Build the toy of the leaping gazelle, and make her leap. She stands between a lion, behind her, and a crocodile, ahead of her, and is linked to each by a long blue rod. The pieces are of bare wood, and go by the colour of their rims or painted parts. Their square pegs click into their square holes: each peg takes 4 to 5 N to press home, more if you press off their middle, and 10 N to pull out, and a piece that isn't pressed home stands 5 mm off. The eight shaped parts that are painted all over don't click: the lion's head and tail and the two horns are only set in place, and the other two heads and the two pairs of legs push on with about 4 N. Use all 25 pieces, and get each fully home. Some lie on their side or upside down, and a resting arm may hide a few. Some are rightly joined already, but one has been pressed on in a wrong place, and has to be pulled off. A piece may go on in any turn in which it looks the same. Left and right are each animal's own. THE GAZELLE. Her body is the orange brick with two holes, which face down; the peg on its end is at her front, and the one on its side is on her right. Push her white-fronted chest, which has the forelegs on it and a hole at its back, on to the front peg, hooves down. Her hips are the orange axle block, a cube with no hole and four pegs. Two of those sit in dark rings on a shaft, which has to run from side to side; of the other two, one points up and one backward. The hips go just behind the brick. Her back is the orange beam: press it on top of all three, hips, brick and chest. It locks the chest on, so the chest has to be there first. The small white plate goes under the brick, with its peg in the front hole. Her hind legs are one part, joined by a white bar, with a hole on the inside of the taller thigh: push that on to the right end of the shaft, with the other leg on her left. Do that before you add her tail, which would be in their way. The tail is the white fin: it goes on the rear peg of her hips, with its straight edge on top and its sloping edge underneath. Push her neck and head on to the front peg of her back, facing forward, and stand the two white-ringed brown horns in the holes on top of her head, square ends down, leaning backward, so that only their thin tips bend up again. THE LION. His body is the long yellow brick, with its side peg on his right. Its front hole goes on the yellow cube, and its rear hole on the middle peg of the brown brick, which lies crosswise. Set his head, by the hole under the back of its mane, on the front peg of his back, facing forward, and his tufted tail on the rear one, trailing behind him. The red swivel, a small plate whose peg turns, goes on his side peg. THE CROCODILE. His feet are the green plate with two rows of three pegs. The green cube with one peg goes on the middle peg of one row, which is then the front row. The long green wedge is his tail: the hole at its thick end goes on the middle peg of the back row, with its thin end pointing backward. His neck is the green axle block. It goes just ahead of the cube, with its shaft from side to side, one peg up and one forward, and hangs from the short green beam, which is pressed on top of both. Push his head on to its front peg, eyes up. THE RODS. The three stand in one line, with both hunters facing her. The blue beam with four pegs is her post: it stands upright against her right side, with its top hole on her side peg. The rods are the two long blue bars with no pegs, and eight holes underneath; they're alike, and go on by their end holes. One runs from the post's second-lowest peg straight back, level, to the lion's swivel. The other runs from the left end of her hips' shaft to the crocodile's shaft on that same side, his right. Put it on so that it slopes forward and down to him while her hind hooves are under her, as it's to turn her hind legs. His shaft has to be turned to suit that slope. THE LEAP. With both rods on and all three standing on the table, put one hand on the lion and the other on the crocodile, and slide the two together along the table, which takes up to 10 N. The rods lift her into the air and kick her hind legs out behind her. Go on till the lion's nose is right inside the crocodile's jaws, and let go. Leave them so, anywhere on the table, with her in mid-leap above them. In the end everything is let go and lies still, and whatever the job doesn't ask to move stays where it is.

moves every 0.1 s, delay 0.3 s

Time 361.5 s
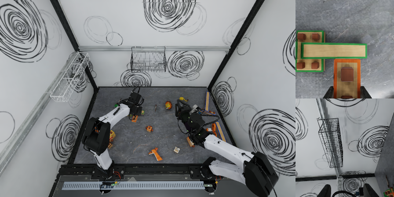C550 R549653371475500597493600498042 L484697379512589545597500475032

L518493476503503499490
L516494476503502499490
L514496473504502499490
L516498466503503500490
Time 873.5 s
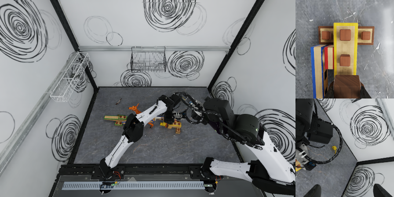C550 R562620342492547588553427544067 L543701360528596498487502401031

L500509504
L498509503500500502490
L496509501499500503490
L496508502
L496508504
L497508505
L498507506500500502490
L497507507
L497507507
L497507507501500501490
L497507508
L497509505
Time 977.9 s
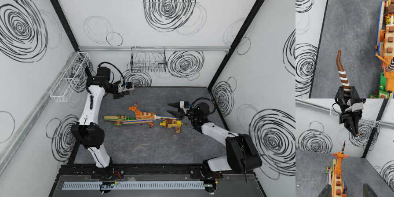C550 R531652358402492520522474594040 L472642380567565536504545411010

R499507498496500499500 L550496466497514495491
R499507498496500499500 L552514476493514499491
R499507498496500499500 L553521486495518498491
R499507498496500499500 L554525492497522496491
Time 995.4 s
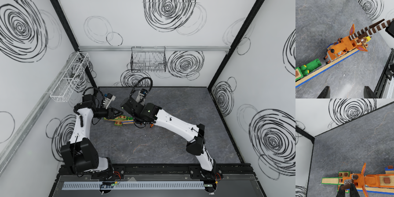C550 R480650366480554582589544493006 L459663357580549534559443442042

R498512496499499496494
R498512497499500497494
R498512496499500497494
R498512496499500497494
R498512496498500497494
R498512497499500497494
R498512496499500497494
R498512497499500497494
R498512496499500497494
R498512496499500497494
R498512497499500497494
R498512497499500497494
R498512496499500497494
R498512496499500497494
R498512497499500497494
R498512496499500497494
R498512496499500497494
R499509497
R500503499500500499494
R500500500500500500494
hold
hold
R499501498
R499501498
R499501498
R499501498
R499501498
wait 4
R499504499
R499507499499500498494
R499507499
R499510498
R499512497499500497494
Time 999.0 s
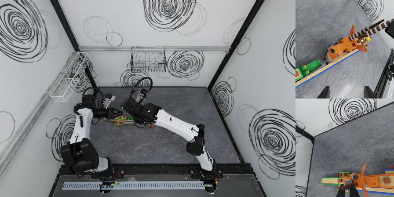C550 R480650366479554582590544493006 L459663357580549534559443442043

R499513497499500497494
R499512498499500497494
R498510498499500497494
R498508498
R498508498
R498508498
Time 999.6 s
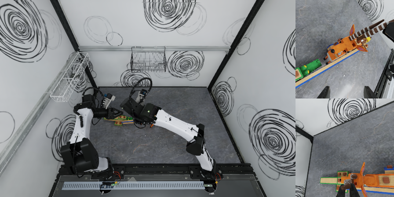C550 R480651366480555581590543493006 L459663357580549534559443442043

R498508498
R498508498
R498508498
R498508498
R498508498
R498508498
R499506499
R501503500
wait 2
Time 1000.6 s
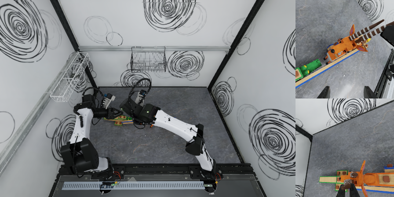C550 R480652365480556581591542493006 L459663357580549534559443442043

hold
R501500500
R501499499
R501501500
R500503500
R500503501
R500504501
R500505501
R500506501499500500494
R501505501
R501504502
R501507502
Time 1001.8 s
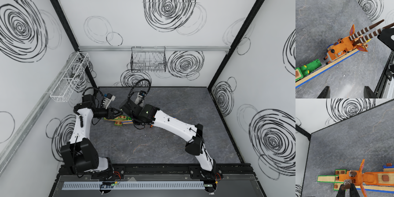C550 R480654365481556580591540493006 L459663357580549534559443442043

R501507502501500502494
R502506502
R502501502501500503494
R504498501
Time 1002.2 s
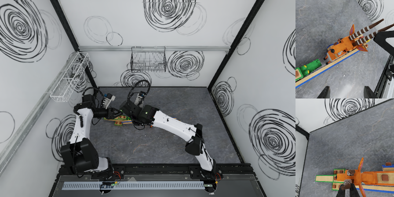C550 R480657365482557580592539493006 L459663357580549534559443442043

R504498501
R504498501
R504498501
R503498500
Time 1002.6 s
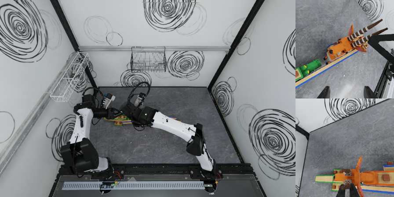C550 R479658365481556581591541493006 L459663357580549534559443442043

R503498500
R503498500
R503498500
R503498500
R503498500
R503498500
R503498500
R503498500
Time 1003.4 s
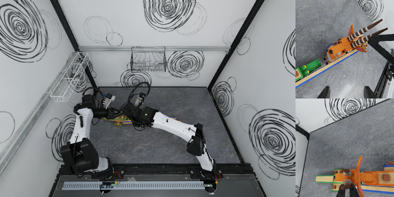C550 R479658365481556581591541493006 L459663357580549534559443442043

R502498500
R502498500
R502498500
R502498500
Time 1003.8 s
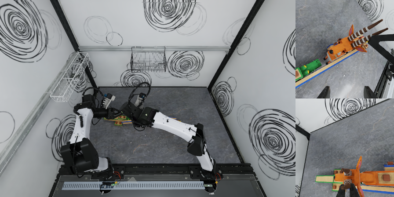C550 R479658365480556581591541493006 L459663357580549534559443442043

R502498501
R502498500
R502498500
R502498500
R502498500
R502498501
R502498500
R502498500
R502499500
R502499500
R502499500500500500534
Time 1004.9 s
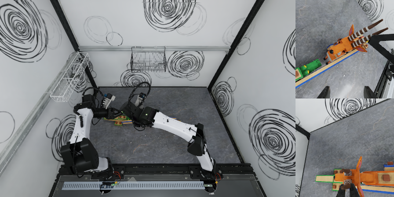C550 R479658365480556580591541494006 L459663357580548534559443442043

R501499500500500500534
R501498500501501500524
R501496501
R501496501
R501496501
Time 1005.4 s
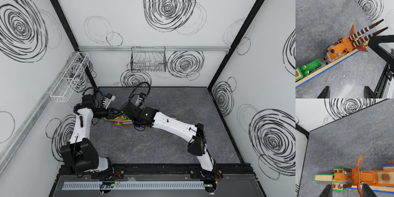C550 R480659365480557580591540494039 L459663357580548534559443442043

R503494493500501500500
R506491485
R512487477498497497500
R517481471498494495500
R530478468495487491500
R541480469493481486500
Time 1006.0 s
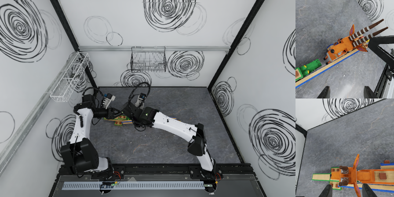C550 R481659364482558579592538494039 L459663357580548534559443442043

R545491474490473483500
R543501479488467483500
R535518492486461484500
R526530500484455486500
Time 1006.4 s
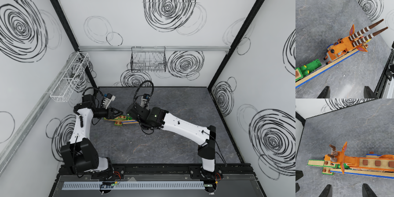C550 R492652352475566571596528507039 L459663357580548534559443442043

R519534504486450492540
R516532503488447498540
R514521503496445506533
R510508504503444513514
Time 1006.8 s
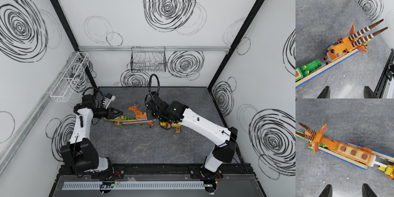C550 R506657353467579552593518532049 L459663357580548534559443442043

R505505508514444516507
R500506512522443518500
R498510513528446518500
R499511514531450519500
